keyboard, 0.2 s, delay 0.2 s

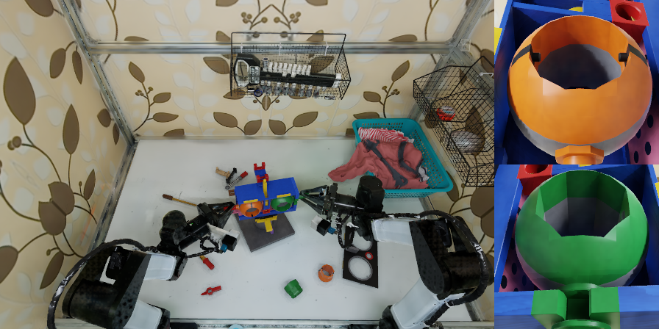R 161 732 472, -94 10 33, -5 -99 16, 16. L -61 734 436, 77 8 63, 3 99 -17, 10. Camera 893, -1 78 63, 100 2 0

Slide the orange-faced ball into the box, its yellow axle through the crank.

R> x3 L> r1 z11
